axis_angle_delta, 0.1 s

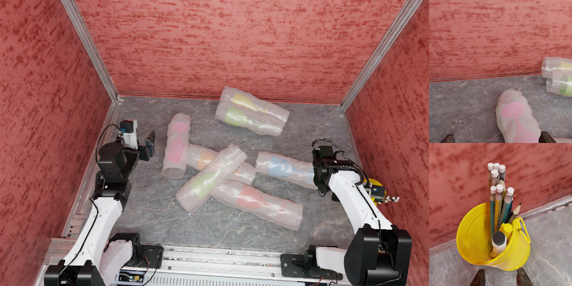R 215 -445 168, 3 -85 -53, -91 19 -37, 27. L 353 287 251, 97 -15 -20, -15 -99 2, 68. Camera -108 20 941, 53 3 -85, 6 -100 0

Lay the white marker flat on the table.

right position: 0.3 -2.2 -0.7; rotation: 0.04 0.16 -0.99 0.6; gripper: 2.7
left position: 0.0 0.0 0.0; rotation: 0.09 -1.00 0.01 0.1; gripper: 6.7
